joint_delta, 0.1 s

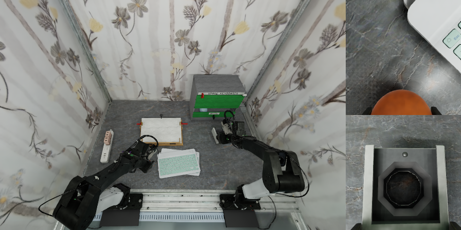R joints 0 88 44 -10 -6 -9, 366 -284 66, 57 11 -82, 19 -98 0, 74. L joints -25 66 27 -30 5 11, 193 200 29, 26 -21 -94, -62 -79 1, 50. Camera -107 61 878, 63 -1 -78, 0 -100 2

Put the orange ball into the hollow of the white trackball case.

R501515499510503499520 L500500500500500500496
